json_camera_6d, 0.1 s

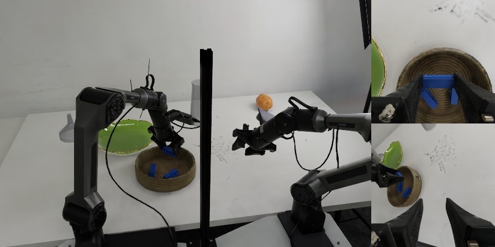R 176 79 1078, -43 40 81, 89 36 29, 42. L -53 90 1202, 20 72 66, 79 28 -54, 55. Camera 747, -2 -87 -50
{"right": {"position": [0.176, 0.079, 1.078], "rotation": [0.170, -0.842, 0.513, 0.886, 0.358, 0.294], "gripper": 0.042}, "left": {"position": [-0.053, 0.090, 1.202], "rotation": [0.576, -0.631, 0.519, 0.794, 0.280, -0.540], "gripper": 0.055}}

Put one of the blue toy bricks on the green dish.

{"right": {"position": [0.176, 0.079, 1.078], "rotation": [0.171, -0.841, 0.514, 0.885, 0.360, 0.294], "gripper": 0.042}, "left": {"position": [-0.090, 0.057, 1.208], "rotation": [0.544, -0.645, 0.536, 0.818, 0.267, -0.509], "gripper": 0.043}}
